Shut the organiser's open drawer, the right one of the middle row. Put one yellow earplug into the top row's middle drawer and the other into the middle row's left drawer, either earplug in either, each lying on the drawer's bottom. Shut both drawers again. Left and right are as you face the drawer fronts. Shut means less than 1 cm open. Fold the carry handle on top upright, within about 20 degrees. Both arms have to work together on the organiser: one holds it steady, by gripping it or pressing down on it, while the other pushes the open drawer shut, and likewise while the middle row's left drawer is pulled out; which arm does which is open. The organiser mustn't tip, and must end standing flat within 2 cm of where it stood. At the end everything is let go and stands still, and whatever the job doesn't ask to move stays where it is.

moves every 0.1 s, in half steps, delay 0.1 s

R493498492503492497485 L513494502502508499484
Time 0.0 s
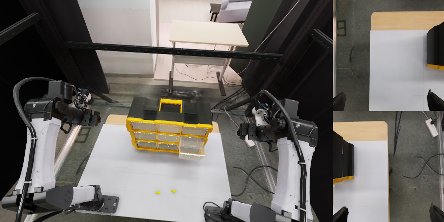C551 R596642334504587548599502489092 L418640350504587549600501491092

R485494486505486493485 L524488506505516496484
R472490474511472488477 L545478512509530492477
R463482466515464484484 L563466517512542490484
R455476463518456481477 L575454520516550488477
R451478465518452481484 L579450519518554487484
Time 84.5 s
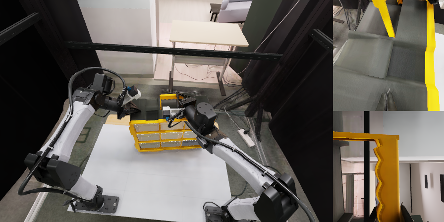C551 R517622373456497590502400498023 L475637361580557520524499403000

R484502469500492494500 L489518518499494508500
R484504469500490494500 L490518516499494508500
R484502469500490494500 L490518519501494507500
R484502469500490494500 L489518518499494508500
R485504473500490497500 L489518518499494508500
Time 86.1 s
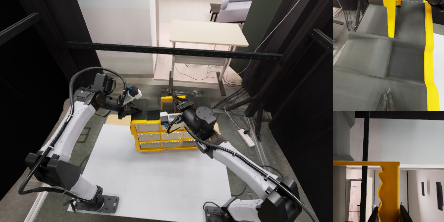C551 R513622368450497586501400497021 L476636361581556519523499403000

R507502505 L483520517501492510500
R505502503 L483520517501492510500
R504502505 L483520517499492511500
R504502505 L483520517501492510500
R503502503 L482518519501492510500
R503502503 L483518517501492510500
R503502503 L483520517501492510500
R503502503 L482518519501492510500
R503502503 L483518517501492510500
R503502503 L483518517501492510500
R503502503 L482520519501492510500
R503502503 L483520517501492510500
L483520517501492510500
R501500502499502498506 L482520519501492510506
R500500497 L483518520501492510500
R498500494500506500500 L483520520501492510500
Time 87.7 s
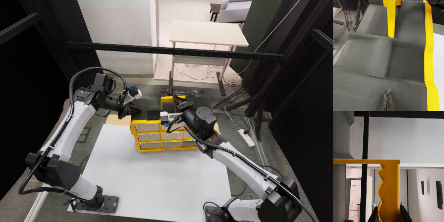C551 R513622368450497587501400497021 L476636361581556519523499403000

R495498491498508501500 L484520522501492510500
R493498485498510501500 L483518523501492510500
R490498482500510500500 L484520524501492510500
R487498479500508500500 L484518524501492510500
R488498476499506498500 L484518527501492510500
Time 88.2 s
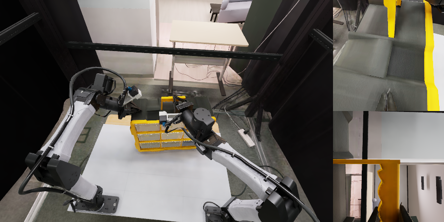C551 R513622367456497590501400497021 L476636361581556519523499403000

R488498476499506498500 L484518527501492510500
R486496478 L484518527501492510500
R485496479 L484518527501492510500
R486496481 L484518527501492510500
R484496482 L484518527501492510500
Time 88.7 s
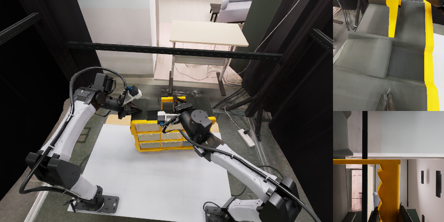C551 R514622367461497592501400497021 L476636361581556518523498403000

R484496482 L484518527502492509500
R484496482 L484518527502492509500
R484496482500494500500 L484518527502492509500
R486496483500494500500 L483520526501492510500
R485496486500492500500 L483520526501492510500
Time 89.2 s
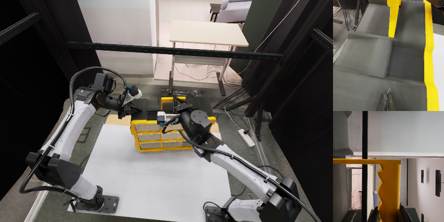C551 R514622366462497593500400497021 L476636361581556518523498403000

R485496486500492500500 L484518527504492510500
R485496486500492500500 L484518527504492510500
R485496486500492500500 L484518527504492510500
R485496486500492500500 L484520527502492509500
R485496486500492500500 L484520527502492509500
R485496486500492500500 L483520526501492510500
R485496486500492500500 L483520526501492510500
R485496486500492500500 L484520527502492509500
R484494485500494500504 L484518527504492510500
R486492483500496500500 L484520527501492510500
R484488482500500500500 L484520527501492510500
R484484482501502502500 L484518527504492510500
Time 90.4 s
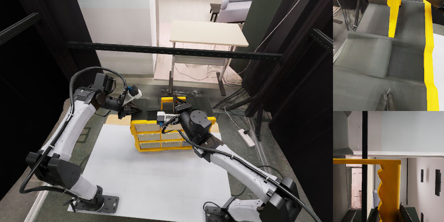C551 R514622366464497593500400497021 L476636361581556518523498403000

R484480482501504502500 L482520528504492510500
R481480484501502502500 L483520526502492511500
R480478486 L481518524502492511500
R478478487501498502500 L481518524502492511500
R477478488501494502500 L481518524502492511500
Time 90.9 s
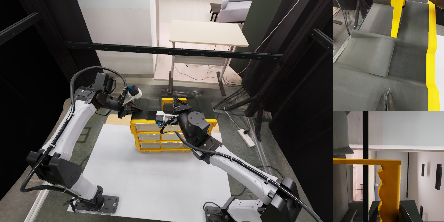C551 R515622365470499596499400498021 L476636361581556518523498403000

R477478488503492503500 L481518524502490511500
R475478490504490502500 L480518523502490511500
R475478490504490502500 L480520523502490511500
R475480490504490502500 L481520521502490511500
R475478490504492502500 L481518521502490511500
R475480490504492502500 L481520521502490511500
R478480493504490502500 L481518521502490511500
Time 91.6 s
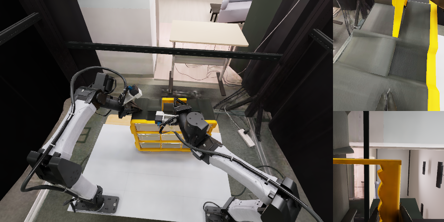C551 R515622365473500596499400499021 L476637362581556518523498403000

R478480493504490502500 L481518521501492510500
R479480494504490502500 L481518521501492510500
R479482494505490503500 L481518521501492510500
R482482494505490503500 L483518520501492510500
R483484493504490502500 L484518522502492511500
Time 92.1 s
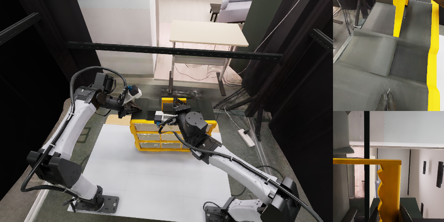C551 R514621365473500596499400500021 L476637362581556518523498403000

R483484493504490502500 L484518522504492510500
R485486495505490503500 L486518520504492510500
R488486495503492503500 L486518520502492509500
R490488495503492503500 L487520519499494508500
R493488495503494503500 L490518519499494508500
R495490497501496504500 L491518521501496507500
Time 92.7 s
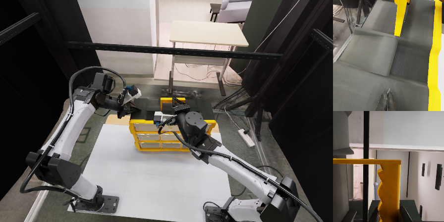C551 R513621365470499596498400499021 L475637362579557520525499403000

R496490495 L491516521501496507500
R496490495 L493518519501496507500
R497490497 L494516521501496507500
R497492497 L494516521501496507500
R497492497 L494516521501496507500
R499492496 L494516521502496506500
R499492496 L494516521502496506500
R499492496 L493518519501496507500
R499492496 L493518519501496507500
R499492496 L493518519501496507500
R499490496 L492504518501496507504
R499490496 L492490515501496507500
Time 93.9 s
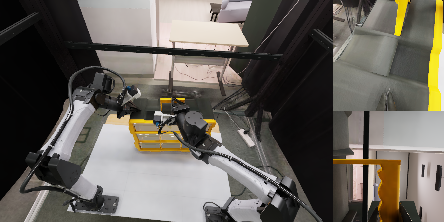C551 R512621364469499595497400498021 L474637362579558520525498403000

R500488497 L489466515502496506500
R503488497 L486444512507498502500
R506488498501506504500 L465436512513488497500
R510488499500510506500 L450432509521482490500
R513490500500512506500 L446430505522480486500
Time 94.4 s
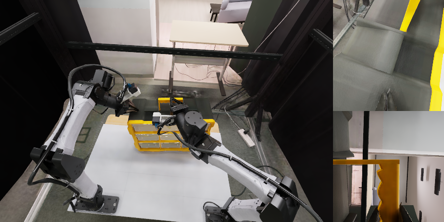C551 R510620364465499594497400498021 L469637364573565520533493406000

R517490501500514506500 L459426493523484483500
R520492504498516507500 L474424485524490482500
R522492504499518508500 L481422482523494480500
R524492506499518508500 L484424482523496480500
R524494506498518510500 L490424482523498480500
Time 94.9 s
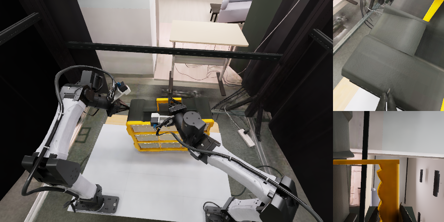C551 R509619363466499594495400497021 L460636364570565530544494410000

R522494507498518510500 L496424483523498480500
R520492504499516508500 L496422483523500480500
R514490504501512507500 L500422482523502480500
R510490502500510506500 L506424482523504483500
R507490502501512504500 L513426481523506483500
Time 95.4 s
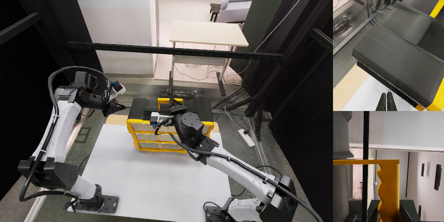C551 R510620363472500596497400499021 L456636365569564534548494413000

R507490502501512504500 L513426481523508483500
R505490503503512503500 L514426480523508483500
R507490505503508503500 L514426480523508483500
R508490506503506503500 L514432483521508485500
R511490506 L511450488515506487500
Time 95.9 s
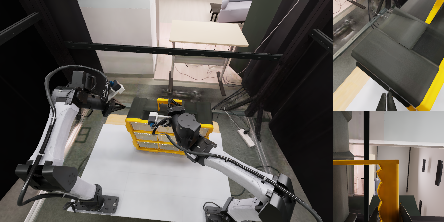C551 R509620362476500597498400500021 L457631363571559537547498412000

R508490506 L509468495508506491500
R508490506 L506486498503504495500
R507490505 L504496502
R507490505 L501504502
R505490503 L500506503
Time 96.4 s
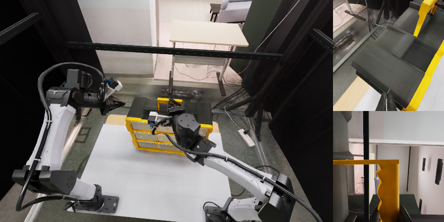C551 R510620362477500597498400499021 L458626362575554538545500411000

R507490502 L500506503
R506492500 L500506503
R506492500 L500506503
R506492500 L500506503
R504492499 L500506503
R502492499 L500504503
R502492499 L500504503
R502492499 L500504503
R502494499 L500504503
R502494499 L500504503
R502494499 L500504503
R502494499
R502494499
R503494500
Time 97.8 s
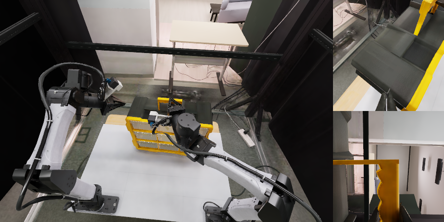C551 R510620363477500597498400499021 L458626362575555538545500411000

R503494500
R500492500
R497492503
R492492507503498500500
R489490509501496502500
R488492510501494502500
R487494509501494502500
R490498506
R493500504
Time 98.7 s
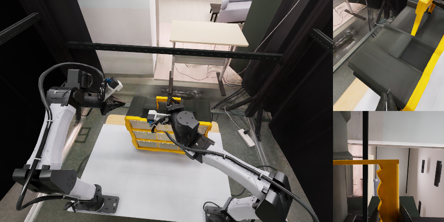C551 R508620365475499597497400499021 L458626362575555538545500411000

R496504501
R498508501
R504512499
R509514495
R513518491
